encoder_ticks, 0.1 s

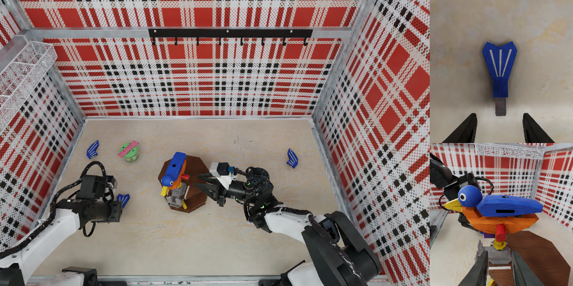R joints 28 82 29 52 -46 -1, 266 -23 219, 27 96 -1, 96 -27 2, 28. L joints -6 66 33 -34 -2 -3, 246 284 54, 40 -1 -91, -4 -100 0, 48. Camera -124 -61 876, 64 -1 -77, -1 -100 1
2372,2977,2376,2642,1522,2036,28,1980,2794,2423,1666,2027,2012,48

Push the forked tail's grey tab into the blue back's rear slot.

2372,2977,2376,2642,1522,2036,28,1985,2829,2408,1718,2028,2017,47
